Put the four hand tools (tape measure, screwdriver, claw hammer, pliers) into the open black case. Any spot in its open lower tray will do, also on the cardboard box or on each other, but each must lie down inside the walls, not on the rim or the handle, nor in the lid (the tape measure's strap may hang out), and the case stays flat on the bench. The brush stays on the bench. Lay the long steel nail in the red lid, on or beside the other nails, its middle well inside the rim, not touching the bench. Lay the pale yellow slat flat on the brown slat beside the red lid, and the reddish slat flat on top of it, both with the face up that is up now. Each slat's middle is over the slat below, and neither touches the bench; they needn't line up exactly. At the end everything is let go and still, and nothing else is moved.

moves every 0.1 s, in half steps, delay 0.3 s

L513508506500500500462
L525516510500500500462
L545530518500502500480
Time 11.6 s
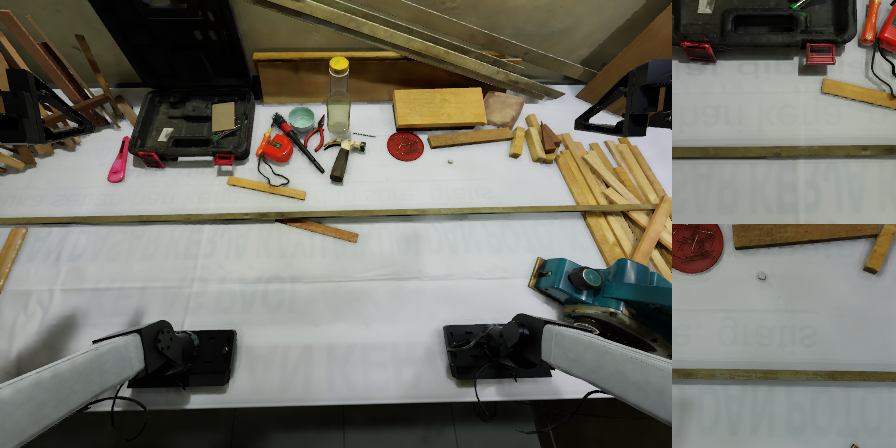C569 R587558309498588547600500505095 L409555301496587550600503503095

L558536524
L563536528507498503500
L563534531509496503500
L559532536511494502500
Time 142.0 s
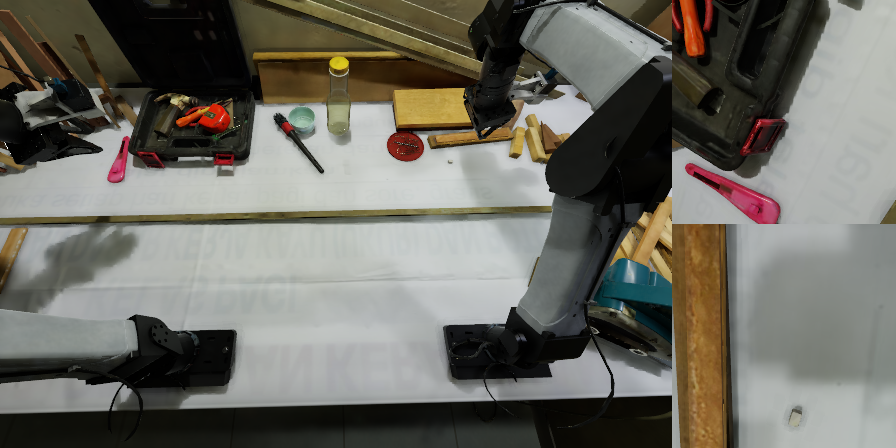C569 R583610353533594506513501401040 L383587322511588547541539417035

R498488501
hold
hold
hold
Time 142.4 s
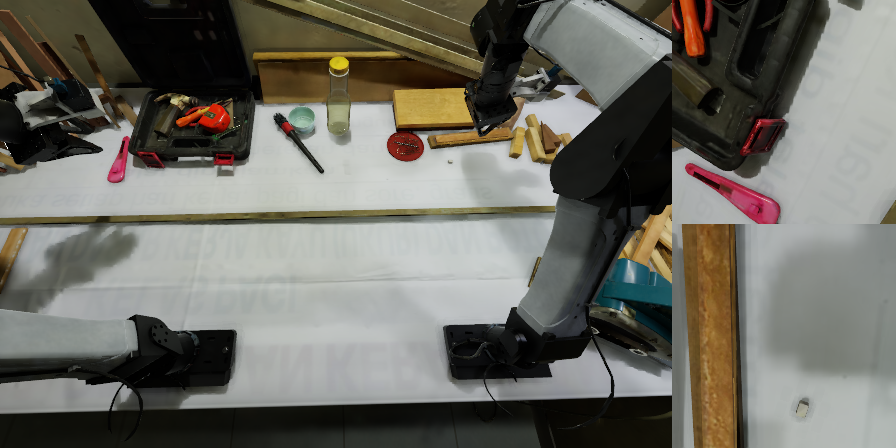C569 R582607354533594509513505401040 L383587322511588547541539417035

hold
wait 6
R502504499
R501506497
R502506499
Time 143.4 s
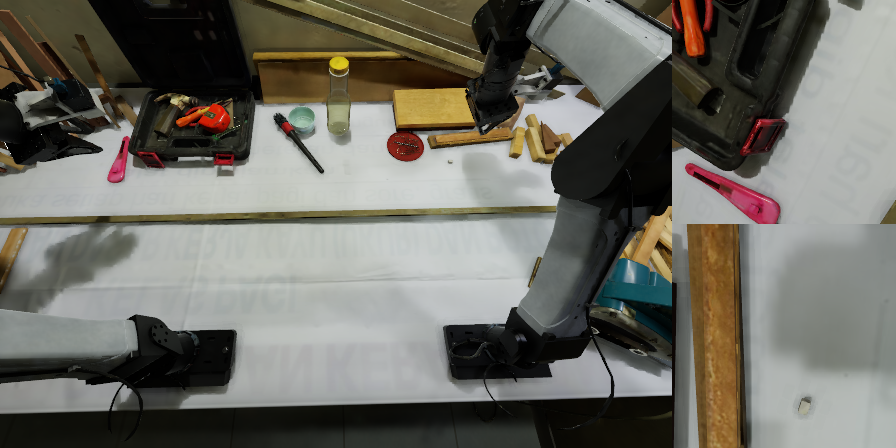C569 R582606354532594510513506401040 L383587322511588547541539417035

done
